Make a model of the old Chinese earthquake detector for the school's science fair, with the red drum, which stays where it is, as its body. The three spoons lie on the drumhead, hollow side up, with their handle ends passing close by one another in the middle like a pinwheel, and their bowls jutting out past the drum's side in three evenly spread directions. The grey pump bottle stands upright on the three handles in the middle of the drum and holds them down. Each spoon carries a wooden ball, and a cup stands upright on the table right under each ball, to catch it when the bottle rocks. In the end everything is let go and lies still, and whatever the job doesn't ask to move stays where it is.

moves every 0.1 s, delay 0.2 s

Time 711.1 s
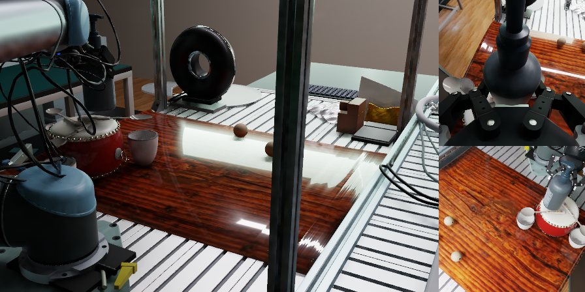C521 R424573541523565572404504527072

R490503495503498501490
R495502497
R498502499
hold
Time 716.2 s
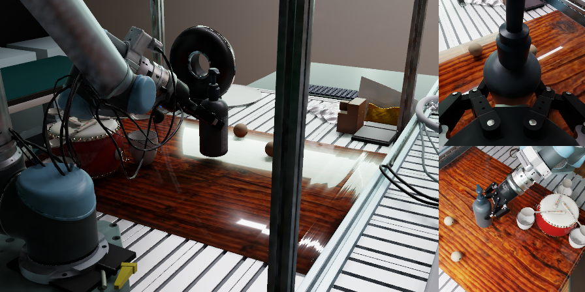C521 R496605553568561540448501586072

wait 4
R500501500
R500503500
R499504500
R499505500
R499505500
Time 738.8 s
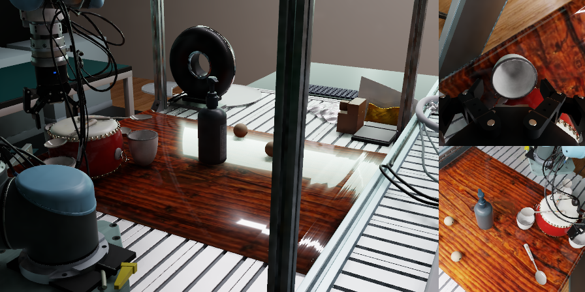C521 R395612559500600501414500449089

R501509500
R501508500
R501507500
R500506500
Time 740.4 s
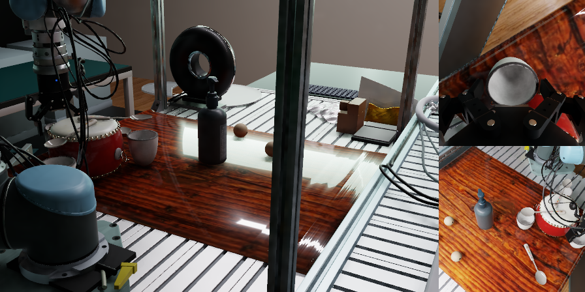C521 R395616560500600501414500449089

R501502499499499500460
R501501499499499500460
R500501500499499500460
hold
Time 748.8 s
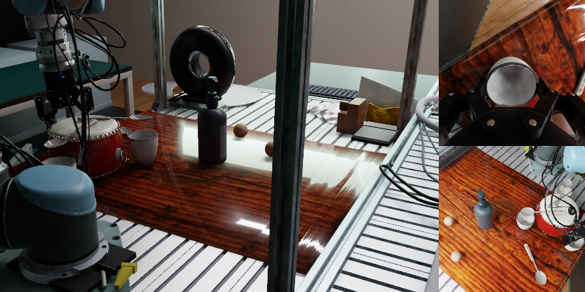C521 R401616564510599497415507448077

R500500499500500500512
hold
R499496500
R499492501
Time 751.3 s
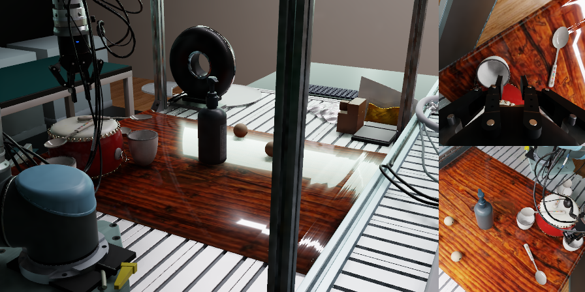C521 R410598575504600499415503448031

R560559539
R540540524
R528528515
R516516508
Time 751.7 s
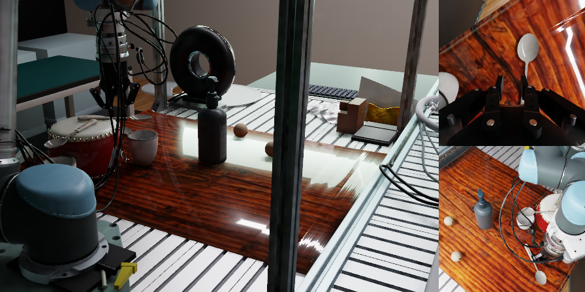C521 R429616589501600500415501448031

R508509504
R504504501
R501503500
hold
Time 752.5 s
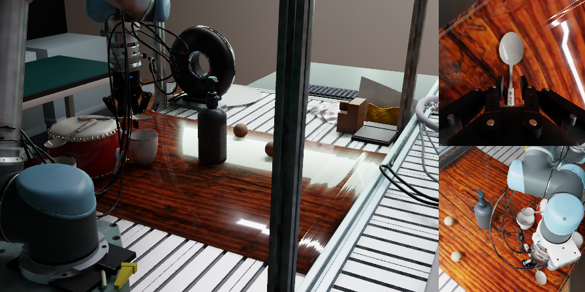C521 R434622592501600500415500448031

hold
R500501500
R499504501
R499506501
R499507501500501501500
R499508501
R499507501
R500507501
R501507501
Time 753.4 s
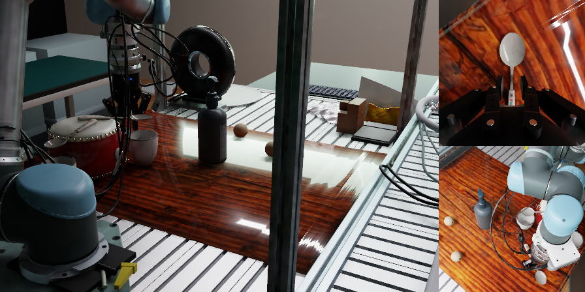C521 R434624592500600500414500448031

R501506500
R501506500
R501505500
R501505500
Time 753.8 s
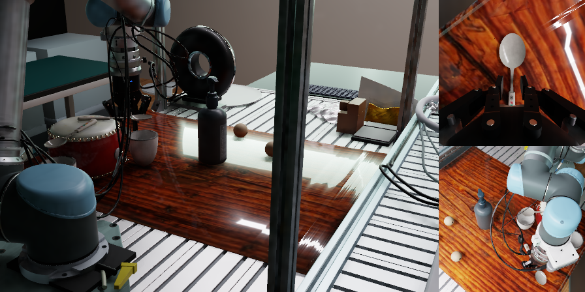C521 R434625592500600500414500449031

R501505500
R501505500
R500505500
R500505500
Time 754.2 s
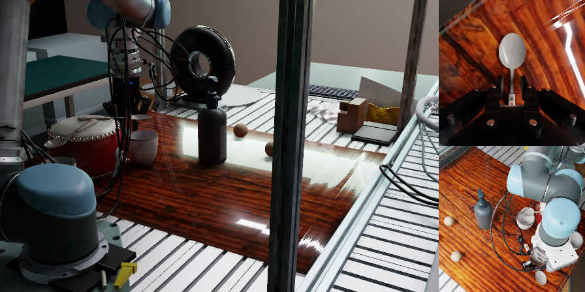C521 R434626592500600500414500449031

R500504500
R500504500
R501504500
R501504501
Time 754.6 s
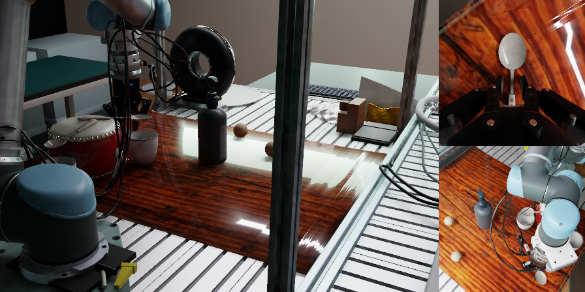C521 R434627592500600500414500449031

R501504501
R501503501
R500502500500500500470
R500501500500500500470
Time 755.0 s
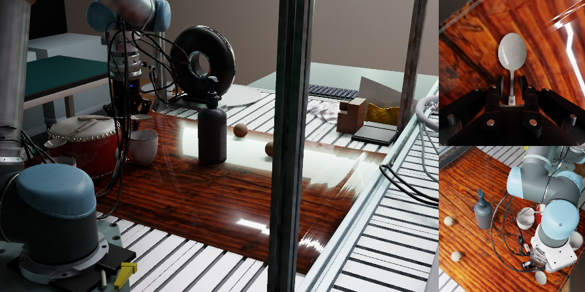C521 R434628592500600500414500449031

R500500500500500500470
hold
R500500500500500500482
R500500500500500500495
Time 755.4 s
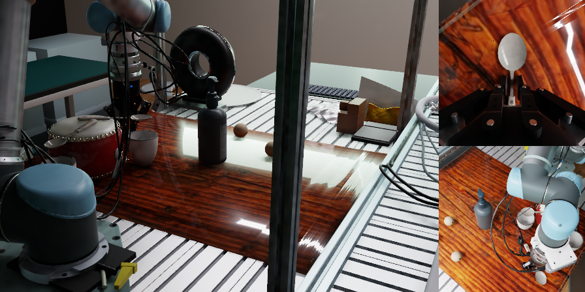C521 R434628592500600500414500449012

R500500500500500500495
R500496500500500500495
R500491500
R500481499500502500495
R499471499500505500495
R495455493501505500495
R491442488501504500495
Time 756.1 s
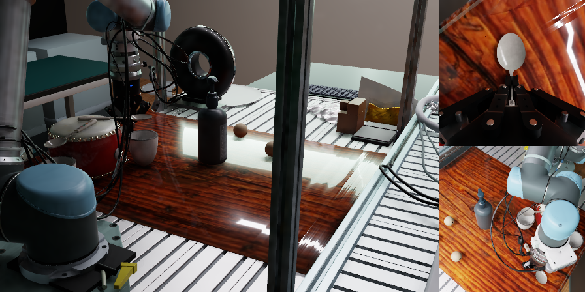C521 R434627592500600499414499449006

R485435480
R480431474
R476431468
R473432463
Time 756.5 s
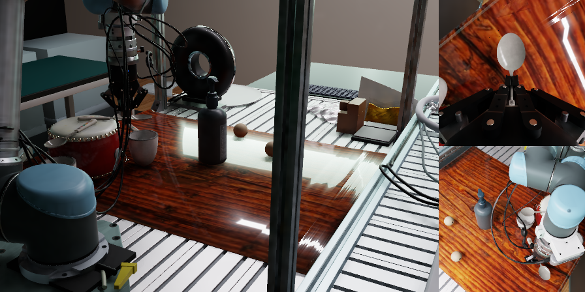C521 R431613589500600500412500452006

R470434460
R469436458
R468438456
R467439454
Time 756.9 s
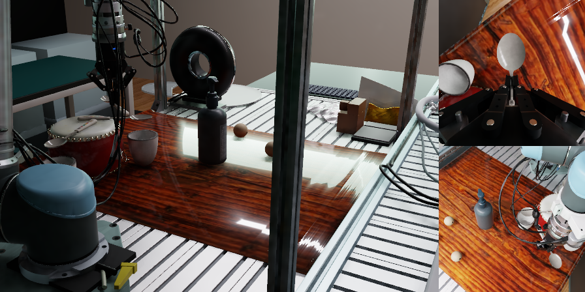C521 R426600581500600500412500453006

R474454465
R482468475
R490481486
R495489493
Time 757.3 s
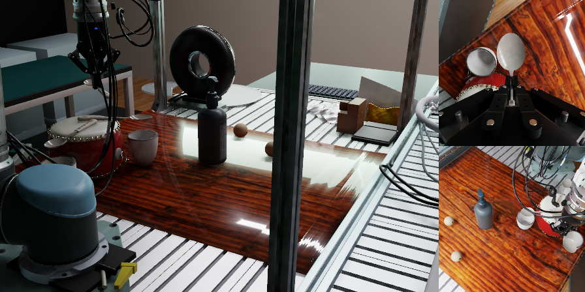C521 R417585571500600500412500453006

R497494497
R499496499
R499497499
hold
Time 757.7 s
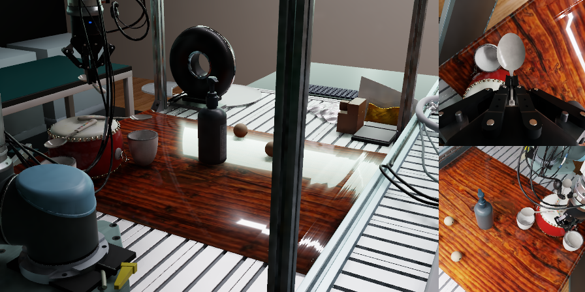C521 R416583569500600500412500453006

hold
hold
hold
hold
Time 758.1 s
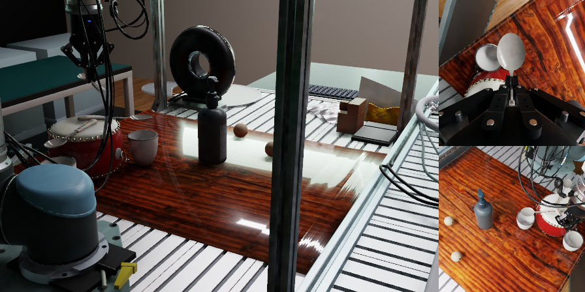C521 R416582569500600500412500453006

R493507491
R476522470500502500495
R461538448500503500495
R458542442499503500495
R467535452
R478524467
R488514481
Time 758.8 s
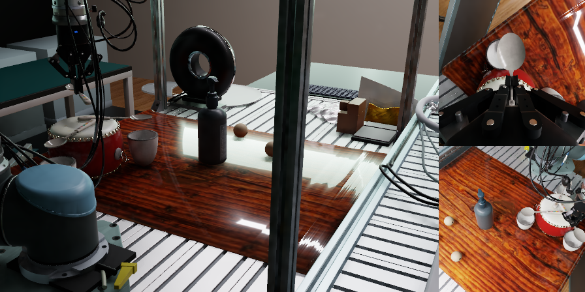C521 R407590558500600500411500454006

R494507491
R497504496
R499502498
hold
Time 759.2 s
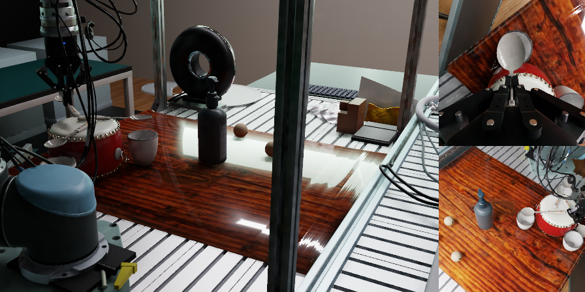C521 R404593554500600500411500455006

hold
hold
hold
hold
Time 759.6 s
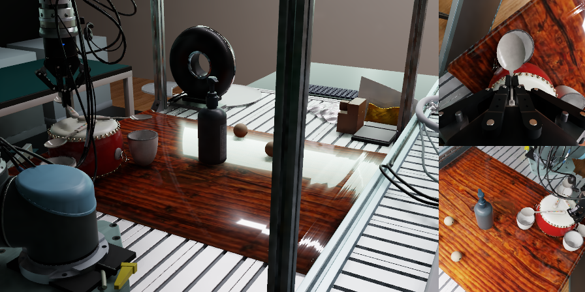C521 R404594553500600500411500455006

R501502501
R501504501501501500495
R500505501
R500507500
R500506500500502500495
R500505500
R500505500
R500505500
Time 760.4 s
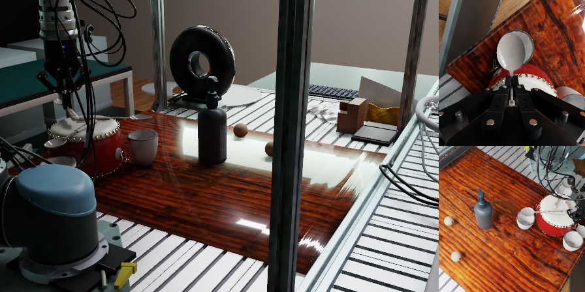C521 R404595553500600500410500456006

R500505500
R500505500
R500505500
R500505500
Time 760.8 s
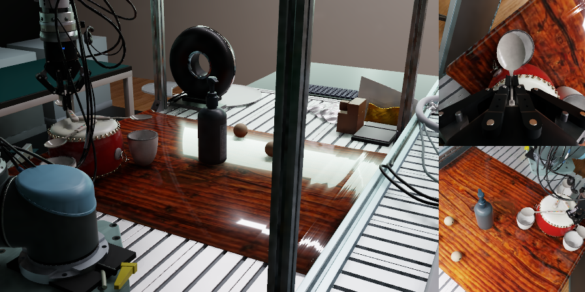C521 R404596553500600500410500457006

R500506500
R500506500
R500505500
R500505500
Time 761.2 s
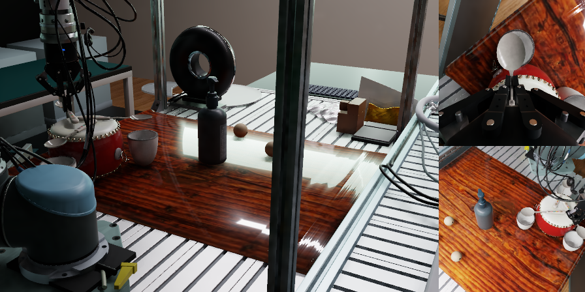C521 R404597554500600500410500457006

R500505500
R500505500
R501504500
R501503500
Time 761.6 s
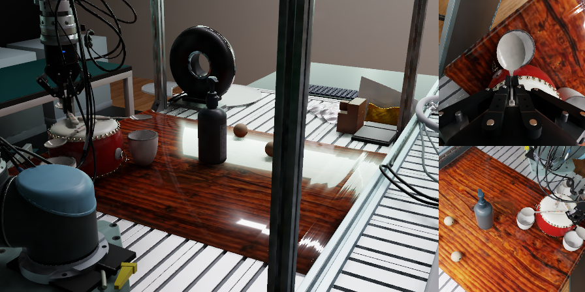C521 R404598554500600500410500457006

R500503500
R500502500
hold
hold
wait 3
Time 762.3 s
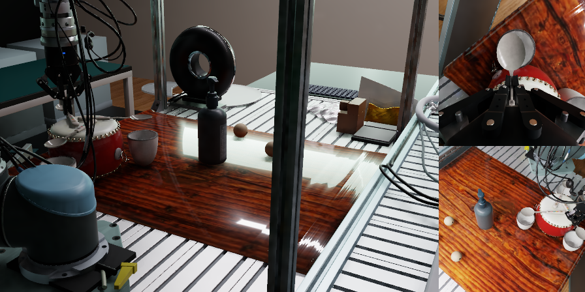C521 R404599554500600500410500457006

R500500500500500500517
R500500500500500500517
R500499500500500500517
R500499500500500500517
R500499500500500500509
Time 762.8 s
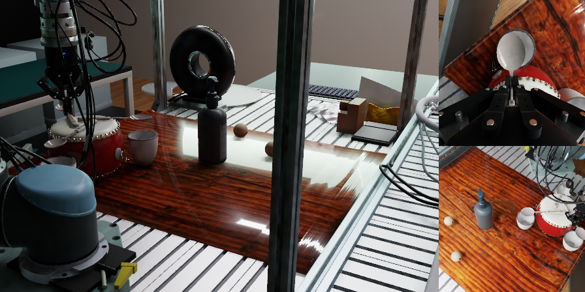C521 R404599554500600500410500457014

hold
R500495500
R500491500
R506483500496498496500
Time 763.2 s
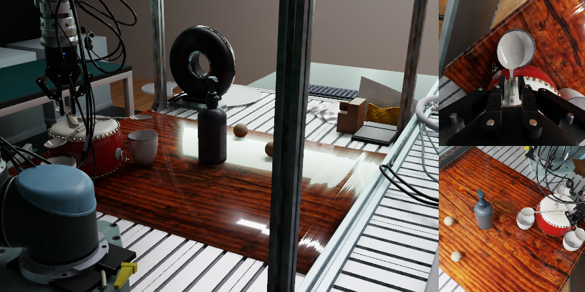C521 R404599553500600500410500457022

R512476499491495492500
R529467499485493488540
R545460498480490485540
R558454498477489482540
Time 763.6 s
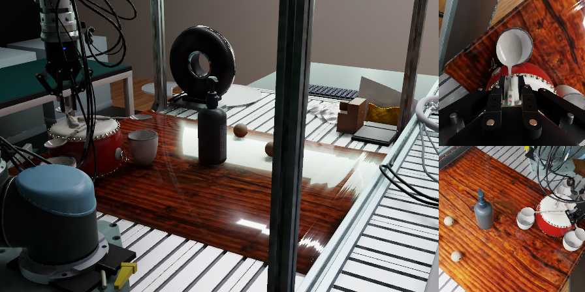C521 R405595553502600496410501456022

R567451498475488481540
R572450499475488481540
R574450499474488481539
R557462499480491485527
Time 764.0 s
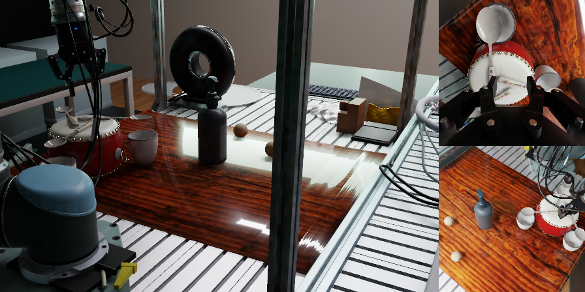C521 R420584552519595477416504447062

R539474500487494490527
R522485500492496494519
R511492500496498497505
R505496500
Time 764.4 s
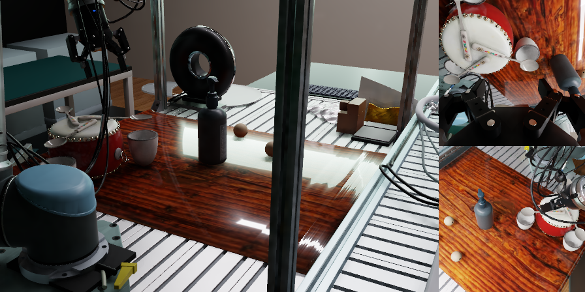C521 R433575552532588464420504440089

R503498500
hold
hold
hold
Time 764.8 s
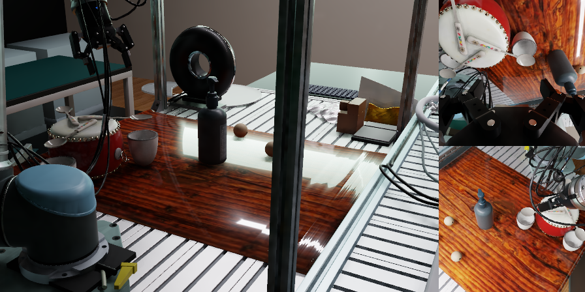C521 R434574552533587462421504439089

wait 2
R515509505498499498500
R554530515493496492500
R605556524484492485500
R597552521485493486500
R627566521479491483500
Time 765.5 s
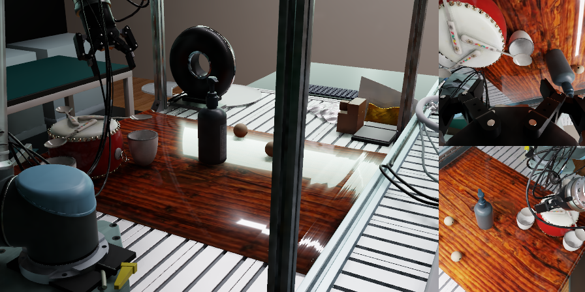C521 R442578554537584460422505438089

R597550513483493487500
R609555510480492487500
R595547505482492489500
R571536503486494492500
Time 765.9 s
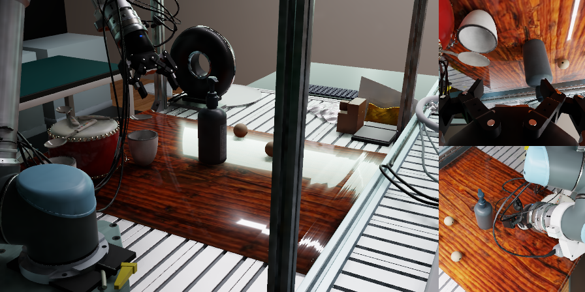C521 R469592558550572451427504432089

R547523501490496495500
R525513500494498497500
R513507500497499499500
R506504499
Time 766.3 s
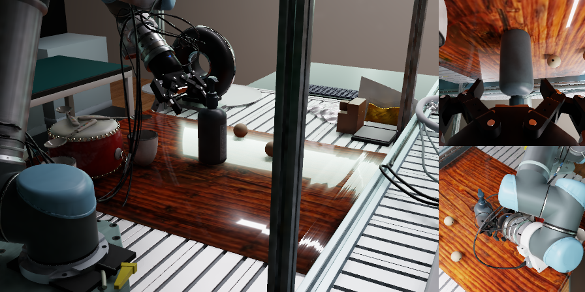C521 R485600558556563446430501428089

R503502499
hold
hold
hold
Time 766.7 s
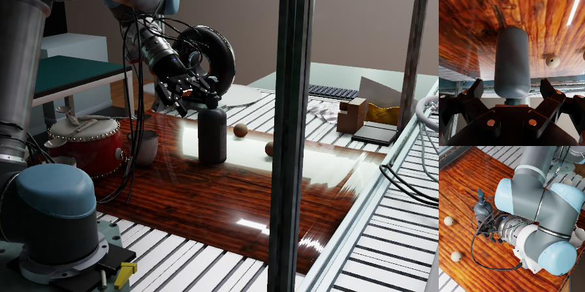C521 R487601558557562445431500428089

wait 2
R502503497
R505506495
R508509492
R509508492
R509508492
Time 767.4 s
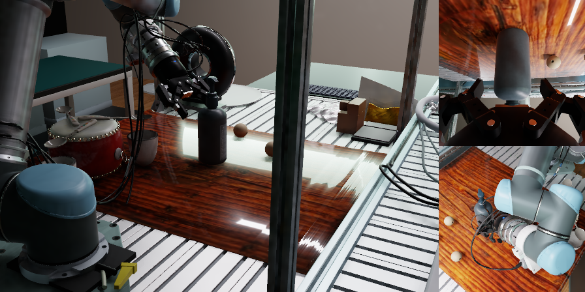C521 R487602557557562445431499428089

R509508492
R509507492
R509507493
R508506493
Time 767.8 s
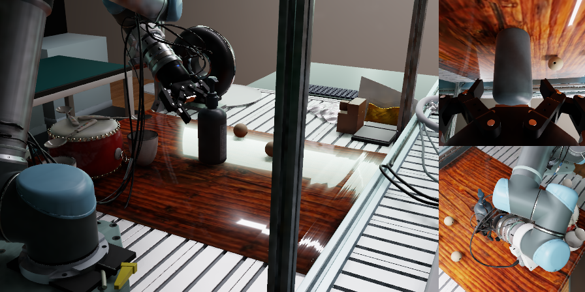C521 R490605555556562445431499428089

R507505495
R506504495
R506504495
R505504496
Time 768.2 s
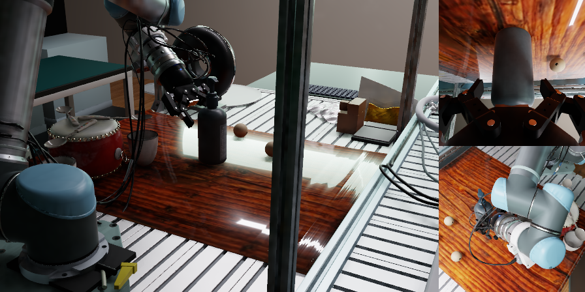C521 R491606554556562445431499428089

R505503496
R505503496
R505503496
R504502497
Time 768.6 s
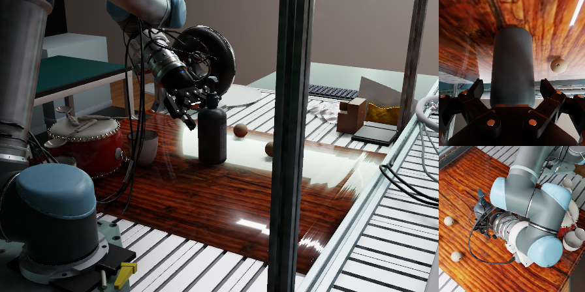C521 R492608553556562445431499428089

R504502497
R503501497
R503501498
R503501498
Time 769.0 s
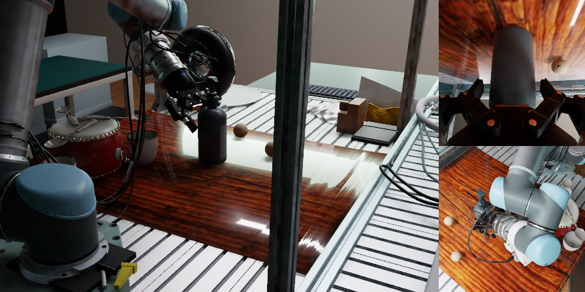C521 R493609552556562445431499428089

R503501498
R503501498
R503501498
R503501498
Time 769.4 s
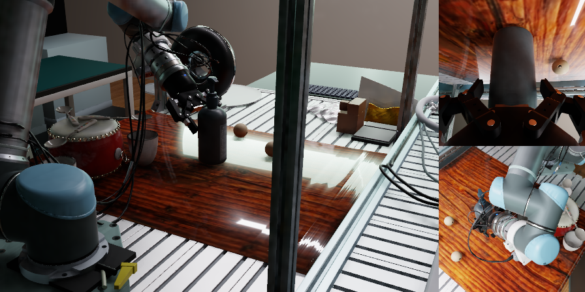C521 R494609551556562445431499428089

R503501498
R503501498
R503501498
R502500499
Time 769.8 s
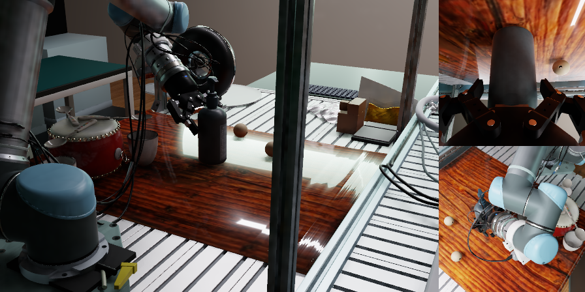C521 R495610550556562445431499428089

R502499499
R501498500500500499460
R501498500500500499460
R500498500500500499460
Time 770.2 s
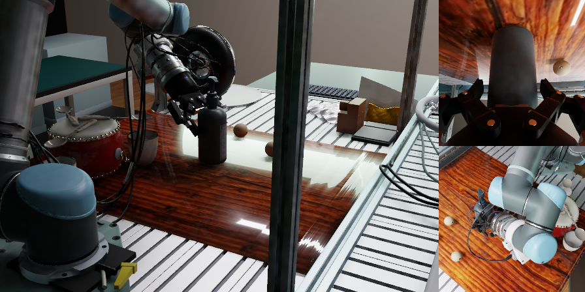C521 R495610550557562445431499428089

hold
R500499500500500500460
R499499500500500500460
R500499500500500500460
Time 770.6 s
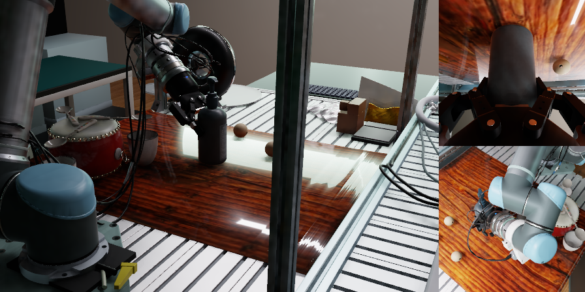C521 R495610550557561445431500428072

R500499500500500500460
R500495501
R500491501
R499481501501493500490
R498473500501487500490
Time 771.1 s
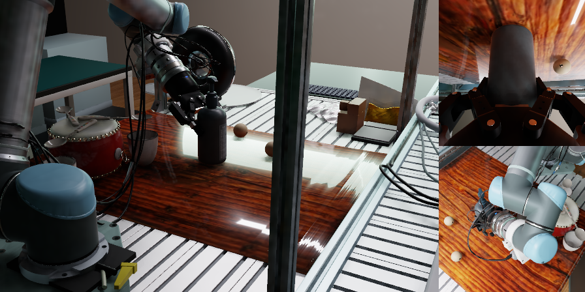C521 R495610550557561445431500428072

R487457498500479500490
R476444495500473500490
R461436492500469500490
R450433490500467500490
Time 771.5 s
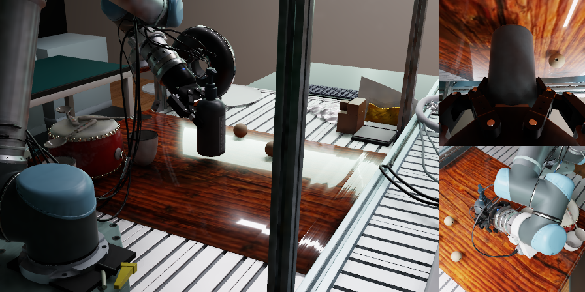C521 R494603550562561451438500422072

R441434488500471500490
R436436486499475500490
R450453489499483500490
R447456487499489500490
